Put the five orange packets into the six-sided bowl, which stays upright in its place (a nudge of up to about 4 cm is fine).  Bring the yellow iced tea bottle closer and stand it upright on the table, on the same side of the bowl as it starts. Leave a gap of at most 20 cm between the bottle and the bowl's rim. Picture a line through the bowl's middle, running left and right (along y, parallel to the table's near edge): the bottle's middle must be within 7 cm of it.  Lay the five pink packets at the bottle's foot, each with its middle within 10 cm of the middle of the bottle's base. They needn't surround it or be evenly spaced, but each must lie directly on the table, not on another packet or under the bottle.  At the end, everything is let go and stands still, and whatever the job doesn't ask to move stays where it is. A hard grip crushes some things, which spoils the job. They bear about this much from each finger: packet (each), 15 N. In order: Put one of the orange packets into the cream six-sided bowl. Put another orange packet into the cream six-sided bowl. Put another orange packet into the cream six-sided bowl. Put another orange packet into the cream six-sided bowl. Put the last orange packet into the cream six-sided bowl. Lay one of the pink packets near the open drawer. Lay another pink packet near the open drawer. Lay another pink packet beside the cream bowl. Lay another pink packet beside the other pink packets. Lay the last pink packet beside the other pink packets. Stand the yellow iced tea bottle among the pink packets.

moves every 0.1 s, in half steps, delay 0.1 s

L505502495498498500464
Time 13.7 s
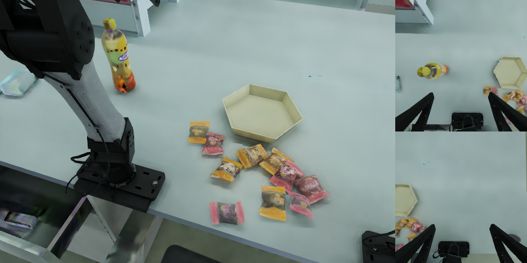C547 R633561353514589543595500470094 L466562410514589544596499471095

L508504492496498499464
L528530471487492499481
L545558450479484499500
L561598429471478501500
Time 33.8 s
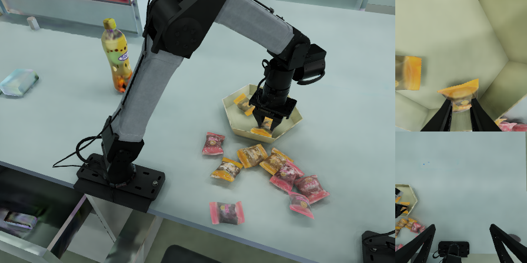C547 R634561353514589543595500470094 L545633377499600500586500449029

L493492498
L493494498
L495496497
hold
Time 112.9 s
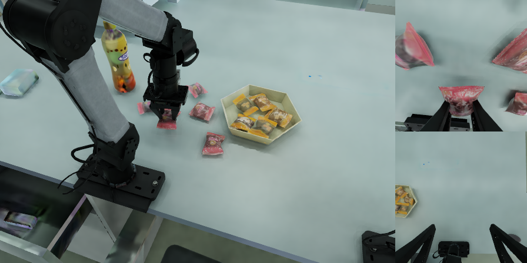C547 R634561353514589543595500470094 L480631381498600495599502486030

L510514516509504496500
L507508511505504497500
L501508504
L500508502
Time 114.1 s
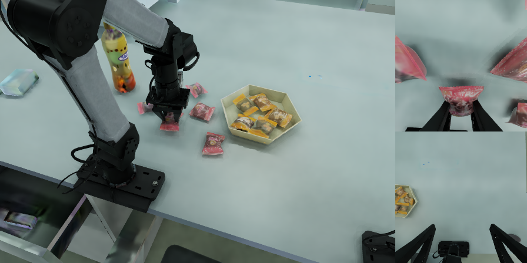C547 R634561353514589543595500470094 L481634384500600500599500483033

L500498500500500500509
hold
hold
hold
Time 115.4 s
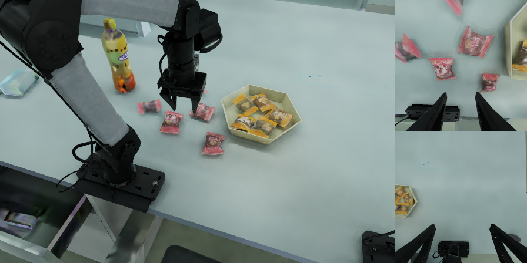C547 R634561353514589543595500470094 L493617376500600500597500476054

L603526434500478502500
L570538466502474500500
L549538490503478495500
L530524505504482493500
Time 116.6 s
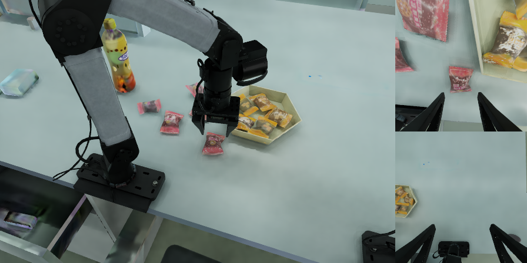C547 R634561353514589543595500470094 L510625364500600499599500484058

hold
hold
hold
L498512500
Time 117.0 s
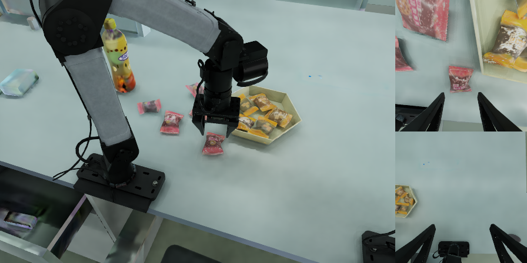C547 R634561353514589543595500470094 L510625364499600499599501485058

L499522502
L499538502500500500495
L503546503501502498495
L505544505501502498495
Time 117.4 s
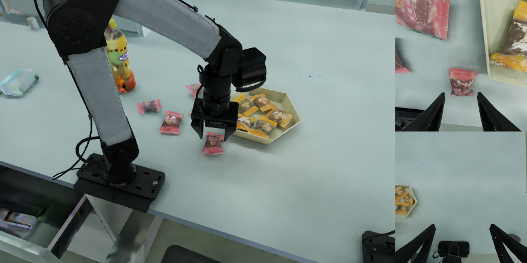C547 R634561353514589543595500470094 L509629364497600499599502485055

L510536506503502495495
L515522509502500493495
L512512507502500493495
L510504508503500495495
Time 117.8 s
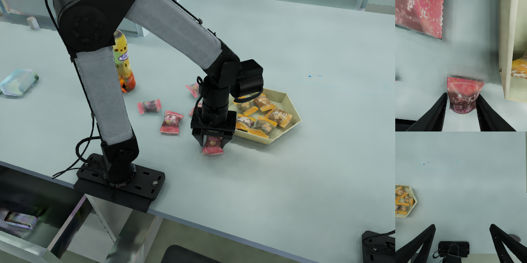C547 R634561353514589543595500470094 L508635364497600499599502485049

L507500504501502498495
L503500503500502498495
L500500502500502500495
L502498501500502500495
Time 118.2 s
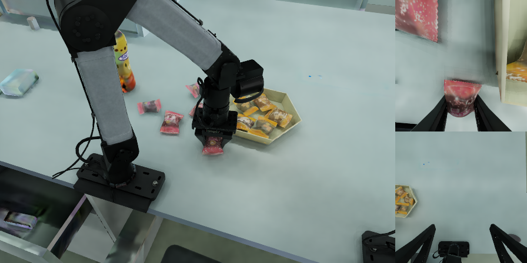C547 R634561353514589543595500470094 L509635364499600500599501485042

L502498501500502500495
L502498501500500500495
L502498501500500500495
L502498501500502498495
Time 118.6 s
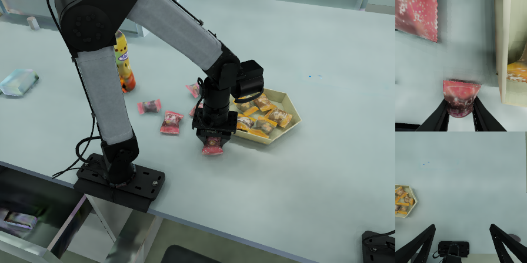C547 R634561353514589543595500470094 L509635364499600500599501485035

L502498501500500498495
L502498501500500498495
L502498500500500498495
hold
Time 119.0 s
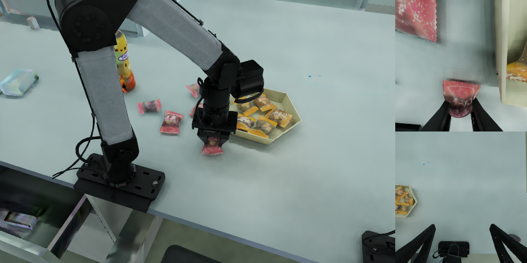C547 R634561353514589543595500470094 L509635364498600500599501484030

hold
L502498500500500498509
hold
hold
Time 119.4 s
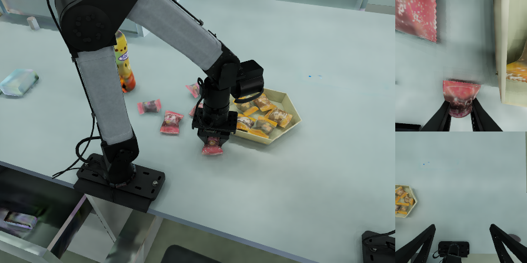C547 R634561353514589543595500470094 L509635364498600500599501484030

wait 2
L502474500
L502450501
L502410501
L498382500
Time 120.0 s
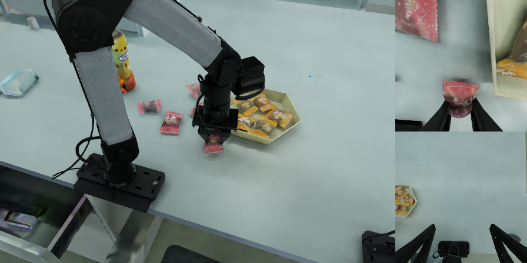C547 R634561353514589543595500470094 L510632364500600500599500484030

L481398507499496504500
L462426513496492509500
L431466548495480514500
L417486580495472512500
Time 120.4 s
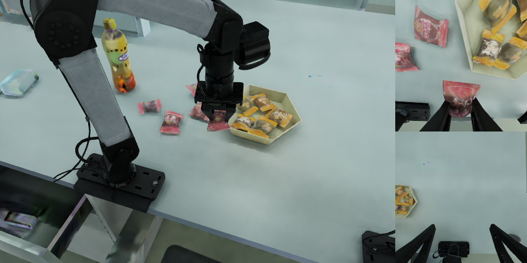C547 R634561353514589543595500470094 L511616368504600501599497487030

L408492611496464507500
L411492625499464504500
L416496630499466504500
L419502631497466505500
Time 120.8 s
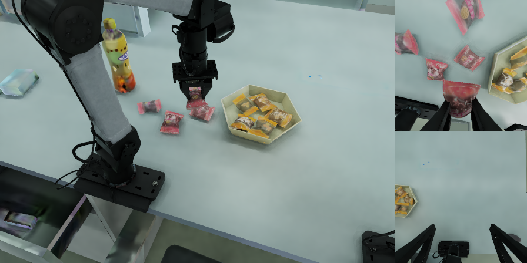C547 R634561353514589543595500470094 L497615387501600501599499513030

L417504632497466505500
L415504632497466503500
L425522615497470503500
L436542600497472503500
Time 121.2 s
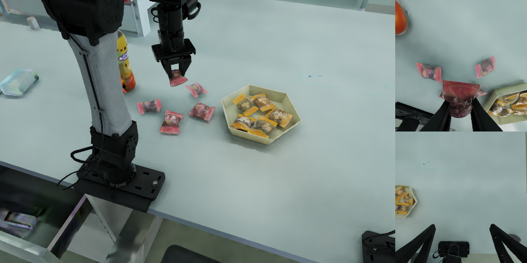C547 R634561353514589543595500470094 L483615411501600501593499536030

L461572559497484503500
L480588536499492502500
L494584518
L498580509
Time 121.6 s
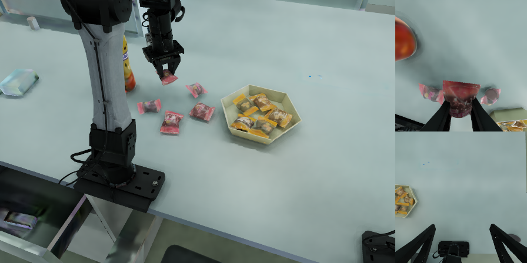C547 R634561353514589543595500470094 L476624420500600499589500545030

L498558509
L499540506
L498524507
L496520501
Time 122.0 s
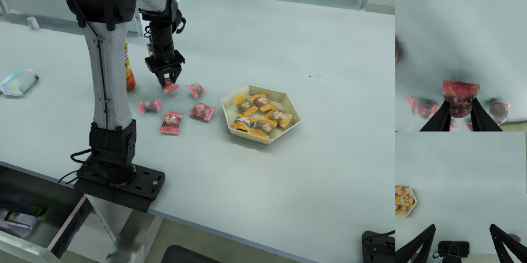C547 R634561353514589543595500470094 L476631421500600500589499545030

L497518495
L494518493
L494518491495500503500
L494518491495500503500
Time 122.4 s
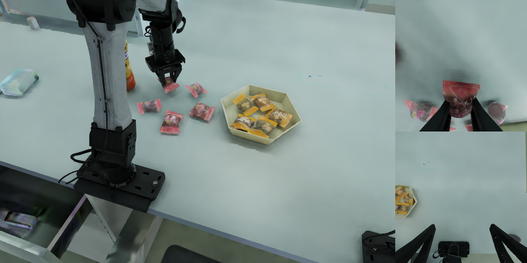C547 R634561353514589543595500470094 L476632422501600502589499545030

L494516491495500503500
L497510495
L498504499
hold
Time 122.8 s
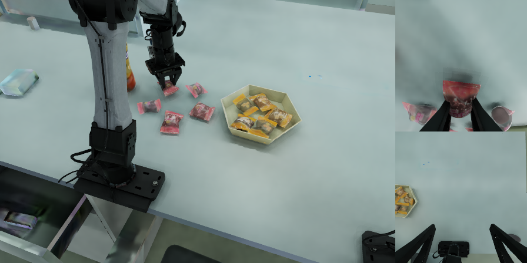C547 R634561353514589543595500470094 L476634421500600499589500545030

hold
hold
hold
L500500500500500500514
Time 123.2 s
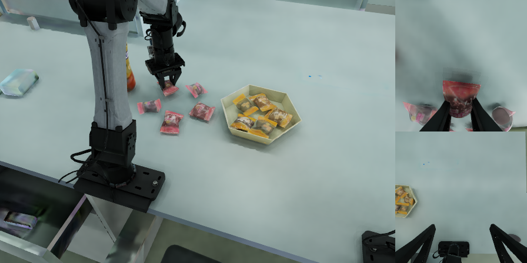C547 R634561353514589543595500470094 L476634421499600499589501545030

L500500500500500500514
L500500500500500500508
hold
hold
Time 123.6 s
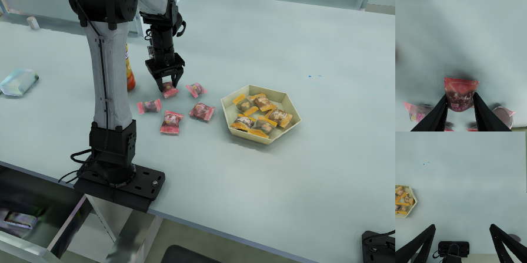C547 R634561353514589543595500470094 L476634421499600499589501545043

hold
L500482500
L500466500
L495426497504502501540
L489386498510502500540
L467346490534510504533
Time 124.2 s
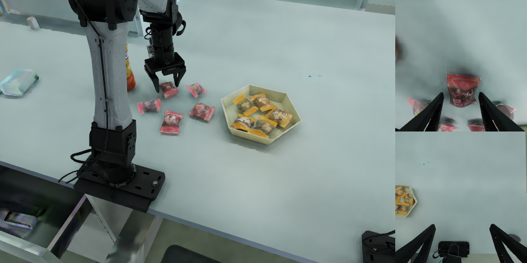C547 R634561353514589543595500470094 L475631420499600497590502545072

L443322479551516506513
L419326462565524515507
L405346455571528520500
L401388456573530528500
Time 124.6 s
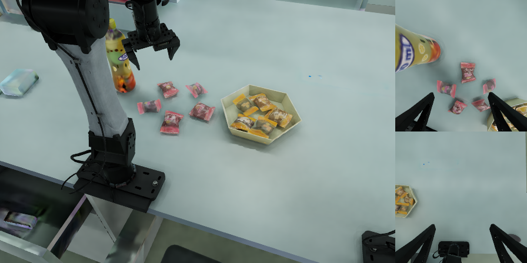C547 R634561353514589543595500470094 L469608418498598520592494540094

L403414466576530531500
L412442478576530533500
L421454490576530533500
L450460508562526526500
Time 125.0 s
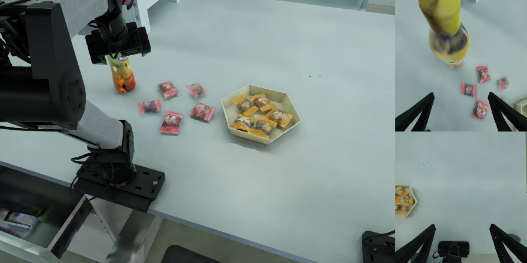C547 R634561353514589543595500470094 L450597405489583555596495527094

L476458520548524521500
L500452533534522514500
L507462529524518506500
L506466523519512503500
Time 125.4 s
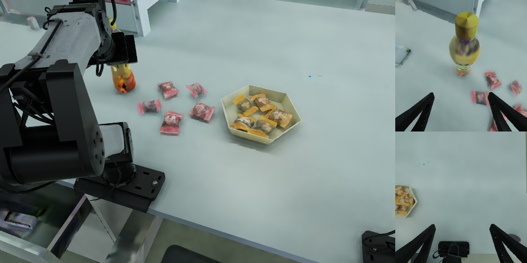C547 R634561353514589543595500470094 L444595404486571569598501520094

L507470519517508502500
L506472517515506501500
L508474517515506501500
L506476515512504499500
